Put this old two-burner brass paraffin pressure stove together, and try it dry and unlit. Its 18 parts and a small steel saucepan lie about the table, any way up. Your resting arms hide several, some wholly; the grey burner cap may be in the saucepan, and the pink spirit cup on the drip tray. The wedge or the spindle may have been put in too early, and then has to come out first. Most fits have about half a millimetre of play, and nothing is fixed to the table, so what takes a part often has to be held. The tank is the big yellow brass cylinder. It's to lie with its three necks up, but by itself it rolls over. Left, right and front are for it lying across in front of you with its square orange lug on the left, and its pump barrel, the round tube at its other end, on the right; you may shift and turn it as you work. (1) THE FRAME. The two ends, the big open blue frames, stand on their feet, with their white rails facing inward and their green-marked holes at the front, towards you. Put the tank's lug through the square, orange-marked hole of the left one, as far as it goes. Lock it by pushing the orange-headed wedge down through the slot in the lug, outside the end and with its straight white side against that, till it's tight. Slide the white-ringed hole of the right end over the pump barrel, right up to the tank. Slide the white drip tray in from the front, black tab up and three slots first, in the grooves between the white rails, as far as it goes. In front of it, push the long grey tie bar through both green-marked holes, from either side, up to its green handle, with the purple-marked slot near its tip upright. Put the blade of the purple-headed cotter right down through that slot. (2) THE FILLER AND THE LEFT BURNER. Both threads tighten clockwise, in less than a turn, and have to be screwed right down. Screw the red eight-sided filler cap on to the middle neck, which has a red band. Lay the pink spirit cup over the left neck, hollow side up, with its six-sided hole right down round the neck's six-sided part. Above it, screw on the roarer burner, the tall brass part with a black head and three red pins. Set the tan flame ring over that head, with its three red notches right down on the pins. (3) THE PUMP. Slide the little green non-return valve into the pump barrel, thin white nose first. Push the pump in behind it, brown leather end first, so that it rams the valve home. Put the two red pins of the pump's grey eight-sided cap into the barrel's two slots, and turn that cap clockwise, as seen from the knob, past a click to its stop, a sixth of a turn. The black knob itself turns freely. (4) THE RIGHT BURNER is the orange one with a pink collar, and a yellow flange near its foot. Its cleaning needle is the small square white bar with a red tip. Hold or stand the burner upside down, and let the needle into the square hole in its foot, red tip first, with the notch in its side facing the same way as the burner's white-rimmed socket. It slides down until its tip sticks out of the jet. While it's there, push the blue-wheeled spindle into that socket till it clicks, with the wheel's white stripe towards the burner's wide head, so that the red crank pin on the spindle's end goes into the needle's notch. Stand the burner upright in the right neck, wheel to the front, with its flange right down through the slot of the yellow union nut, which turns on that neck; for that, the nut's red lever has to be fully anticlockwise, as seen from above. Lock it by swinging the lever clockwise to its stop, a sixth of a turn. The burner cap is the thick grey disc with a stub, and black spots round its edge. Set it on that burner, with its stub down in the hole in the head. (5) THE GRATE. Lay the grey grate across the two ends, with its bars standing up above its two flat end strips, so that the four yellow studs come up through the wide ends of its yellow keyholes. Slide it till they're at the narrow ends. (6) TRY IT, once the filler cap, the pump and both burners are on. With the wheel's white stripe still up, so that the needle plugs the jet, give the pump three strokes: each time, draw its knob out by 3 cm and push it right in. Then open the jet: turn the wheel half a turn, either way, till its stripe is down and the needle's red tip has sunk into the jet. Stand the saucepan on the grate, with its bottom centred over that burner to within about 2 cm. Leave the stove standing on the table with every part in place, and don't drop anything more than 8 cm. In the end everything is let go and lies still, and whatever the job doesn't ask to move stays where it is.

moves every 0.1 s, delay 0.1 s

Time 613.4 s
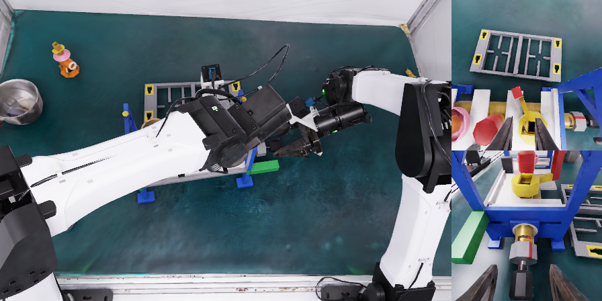C563 R536669339411539478479507598059 L504646337488576564598499519021

L493491500
L496497501
L498501501
hold
hold
